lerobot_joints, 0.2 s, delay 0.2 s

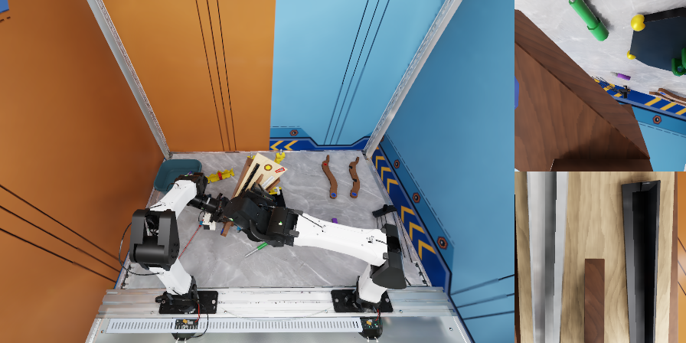R joints 73 100 98 -35 65 -109, 275 61 324, 96 4 -26, 12 83 54, 9. L joints -4 97 69 -71 59 -99, 262 142 152, -14 -85 -51, 96 1 -29, 33. Camera -129 51 876, 64 1 -76, 0 -100 -1
{"right_j1.pos": 72.6, "right_j2.pos": 100.2, "right_j3.pos": 97.6, "right_j4.pos": -35.5, "right_j5.pos": 65.3, "right_j6.pos": -108.6, "right_grip.pos": 9, "left_j1.pos": -3.8, "left_j2.pos": 97.1, "left_j3.pos": 68.9, "left_j4.pos": -71.1, "left_j5.pos": 59.3, "left_j6.pos": -99.0, "left_grip.pos": 35}

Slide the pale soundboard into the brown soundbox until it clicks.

{"right_j1.pos": 72.8, "right_j2.pos": 102.5, "right_j3.pos": 96.5, "right_j4.pos": -35.2, "right_j5.pos": 65.6, "right_j6.pos": -108.0, "right_grip.pos": 0, "left_j1.pos": -4.1, "left_j2.pos": 97.0, "left_j3.pos": 68.9, "left_j4.pos": -71.2, "left_j5.pos": 59.3, "left_j6.pos": -98.6, "left_grip.pos": 0}
